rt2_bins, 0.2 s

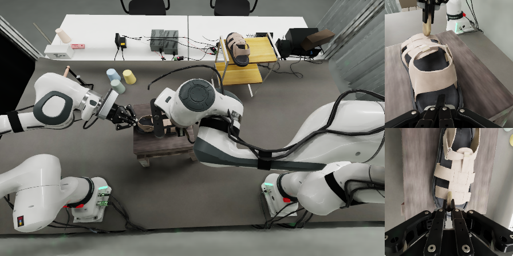R 251 42 359, 27 19 -94, 94 16 30, 10. L 270 216 304, -20 -76 -62, -96 28 -2, 1. Camera -22 -8 932, 40 -3 -92, -2 -100 2

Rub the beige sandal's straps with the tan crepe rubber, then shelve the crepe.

0 129 129 124 128 128 128 227 128 128 128 128 128 127 254
